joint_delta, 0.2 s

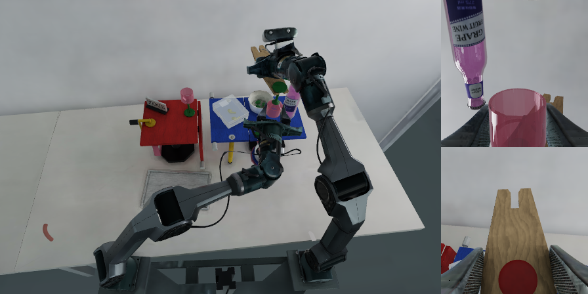R joints 17 104 -123 -5 61 8, 482 -159 420, 81 16 -56, 20 -98 0, 58. L joints -62 132 -115 -85 -56 -101, 384 -178 332, 98 -22 0, 22 98 0, 45. Camera -123 11 916, 54 -3 -84, -4 -100 1

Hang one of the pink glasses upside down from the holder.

R500500500500500500488 L509512485499510503488
